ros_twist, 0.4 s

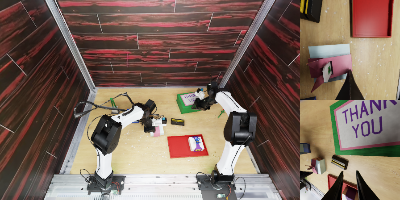R 432 -251 115, 23 41 -88, 9 -91 -40, 31. L 285 34 63, -12 -38 -92, -99 -3 14, 0. Camera -123 50 883, 64 1 -77, 0 -100 -1

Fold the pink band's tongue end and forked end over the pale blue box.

right_twist: {linear: {x: 0.018, y: -0.175, z: -0.024}, angular: {x: -0.26, y: 0.17, z: -0.62}}
right_gripper: {position: 0.030}
left_twist: {linear: {x: 0.004, y: 0.004, z: 0.002}, angular: {x: -0.20, y: -0.71, z: -0.17}}
left_gripper: {position: 0.000}
